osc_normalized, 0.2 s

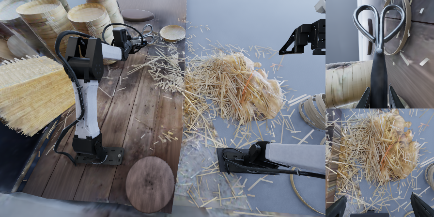R 274 -359 321, 50 -2 -86, -1 -100 1, 92. L 674 274 90, 94 0 -33, -33 -10 -94, 25. Camera -68 20 573, 48 5 -88, 5 -100 -3

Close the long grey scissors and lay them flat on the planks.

[0.000, 0.000, 0.000, 0.000, 0.000, 0.000, -1.00, -0.130, -0.039, -0.003, -0.007, 0.010, 0.012, 1.00]
